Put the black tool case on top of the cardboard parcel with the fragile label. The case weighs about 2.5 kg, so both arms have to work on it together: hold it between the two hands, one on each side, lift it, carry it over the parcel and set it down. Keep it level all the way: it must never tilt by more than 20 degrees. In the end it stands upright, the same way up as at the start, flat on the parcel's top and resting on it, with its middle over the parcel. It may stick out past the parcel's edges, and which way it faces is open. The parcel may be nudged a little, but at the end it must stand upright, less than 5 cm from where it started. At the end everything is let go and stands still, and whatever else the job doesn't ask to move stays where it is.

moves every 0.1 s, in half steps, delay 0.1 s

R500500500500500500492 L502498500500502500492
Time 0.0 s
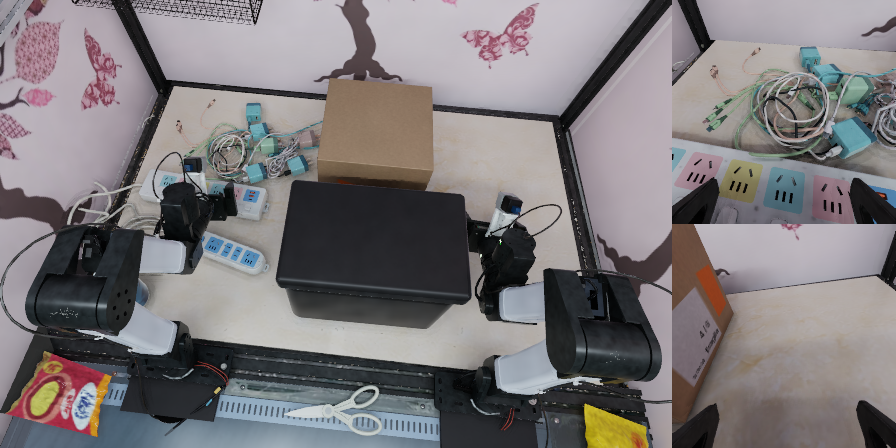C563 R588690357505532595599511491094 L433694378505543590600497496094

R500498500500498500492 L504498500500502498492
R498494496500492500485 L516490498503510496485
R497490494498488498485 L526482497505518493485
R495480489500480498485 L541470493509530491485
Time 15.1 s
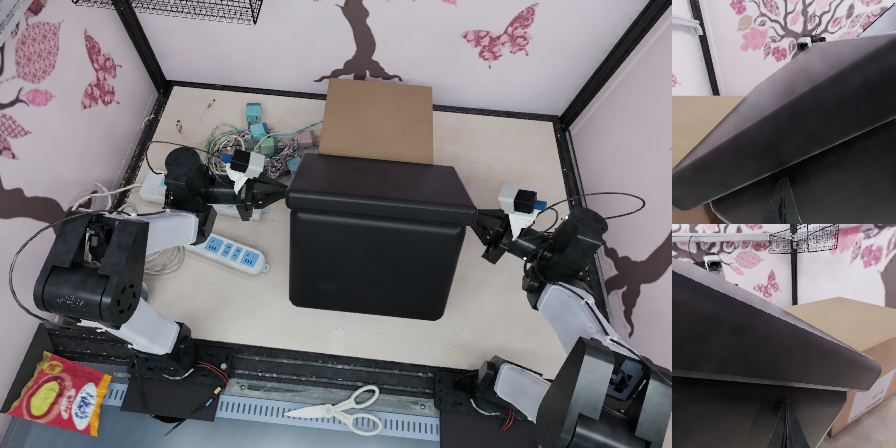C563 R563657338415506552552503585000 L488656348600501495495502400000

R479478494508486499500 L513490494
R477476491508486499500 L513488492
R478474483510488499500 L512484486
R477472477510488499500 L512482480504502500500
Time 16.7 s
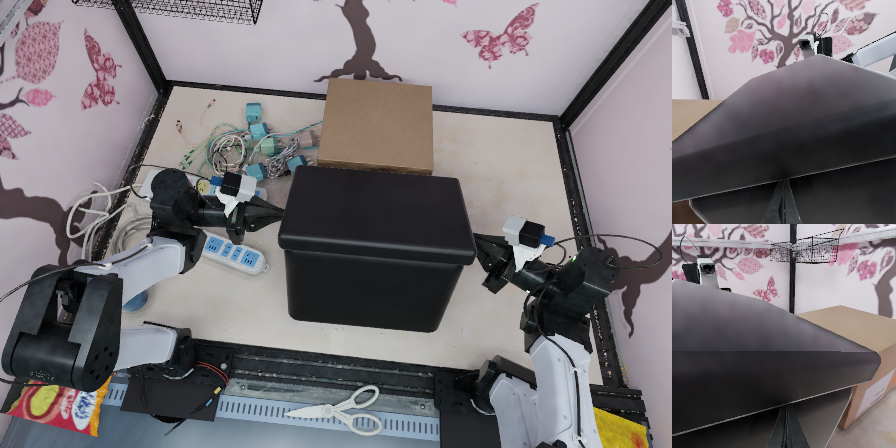C563 R560652324419504558558498581000 L486653333600501494494501400000

R470488482517482494500 L490486497520490496500
R474490483517482494500 L494488499520490496500
R478492485516484496500 L498488498518492496500
R482492484514486496500 L500488500514494496500
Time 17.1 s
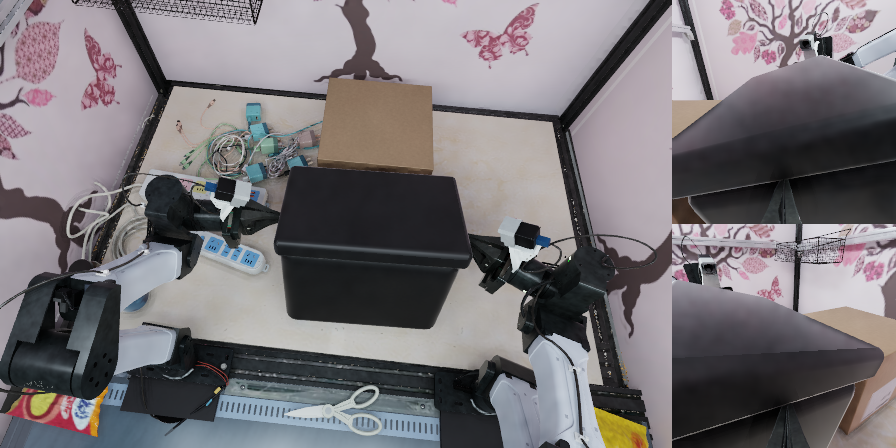C563 R559652324417503556556497583000 L485653332600500496496505400000

R482492484514488496500 L502490500512494497500
R482494482510488497500 L502490498510496499500
R479496480508488497500 L502492496510496499500
R479496476508486497500 L503494492508500499500
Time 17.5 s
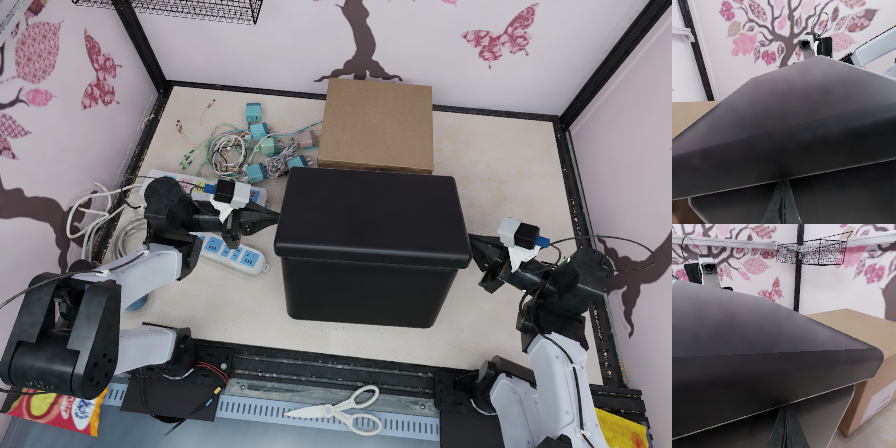C563 R559652324417503556556496583000 L485653332600500496496506400000

R477498475506484499500 L503496488506502499500
R477498477506484499500 L503496488506502499500
R477498477506484499500 L503496490506500499500
R479498476506484499500 L503496492506500499500
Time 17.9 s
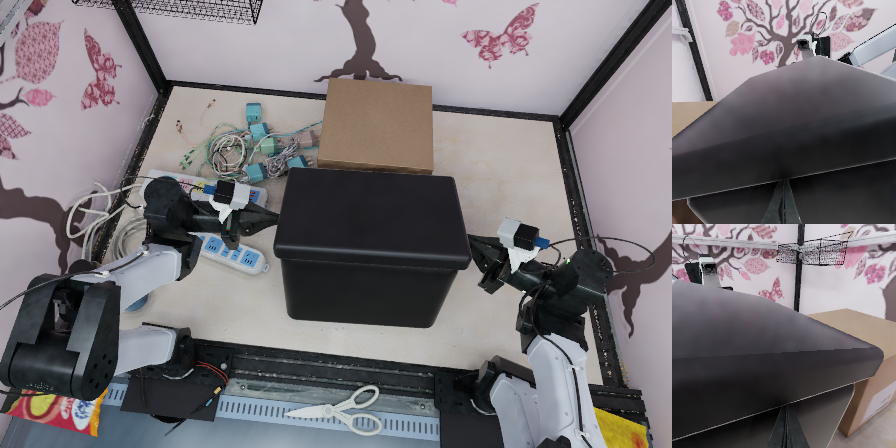C563 R559653323417503556555495583000 L484653331600500495495506400000

R479498478506484499500 L505496491506500499500
R479498478506484499500 L505496491506498499500
R479498478506484497500 L505494493506498499500
R479498478506484497500 L505496493506498499500
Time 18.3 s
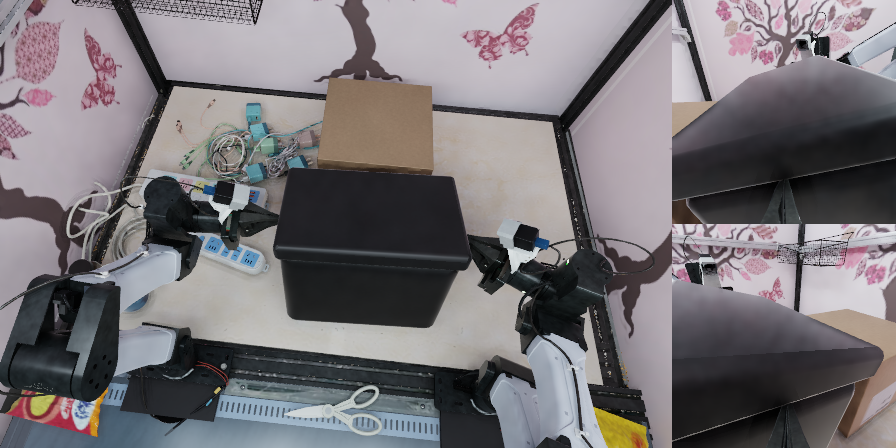C563 R559653323417502555555495583000 L484654331600501494494506400000

R479496478506484499500 L505494493506498499500
R479496478504484500500 L505494493506498497500
R479496478504484500500 L505494495506498497500
R479496478504486500500 L505494495506498497500
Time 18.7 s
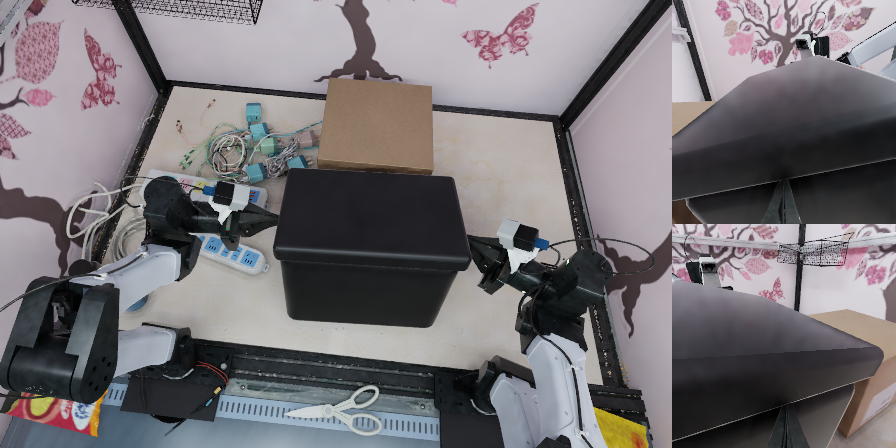C563 R558653323417502555555495583000 L484654331600501494494506400000

R479496478504486500500 L505494495506498499500
R479496478504486500500 L505494495506498499500
R479496478504486500500 L505494495
R479496478506486499500 L506494497
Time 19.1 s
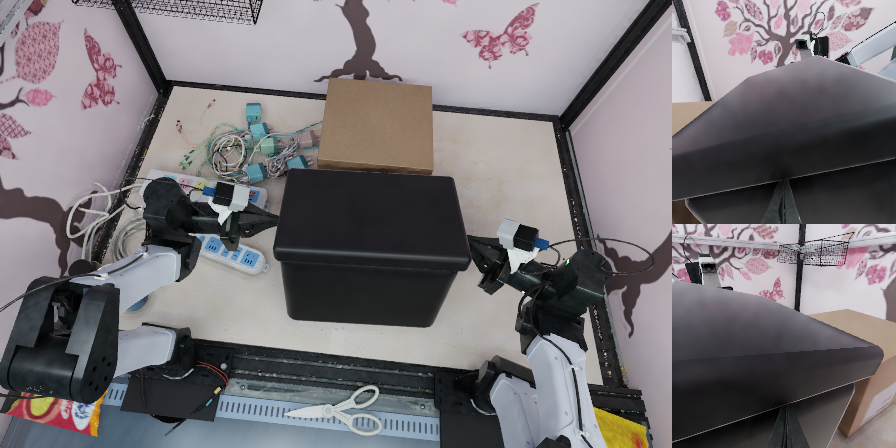C563 R558653323417503555555495583000 L484654330600501494494506400000

R479496478506486499500 L506494497
R479496478506486499500 L506494497
R479496478506486497500 L506494497
R479496478506486497500 L506494497
